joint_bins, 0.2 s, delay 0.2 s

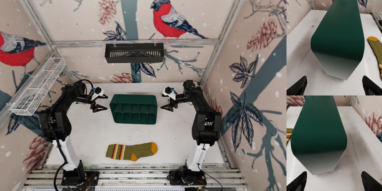R joints -4 110 91 -58 -60 -79, 407 -190 190, 18 86 -48, 98 -17 6, 93. L joints 5 116 99 -72 62 87, 404 192 187, 9 -87 -48, -99 -12 2, 93. Camera -124 -67 888, 64 1 -77, 0 -100 -2

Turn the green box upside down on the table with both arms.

128 128 128 128 128 127 255 128 128 127 129 127 128 255
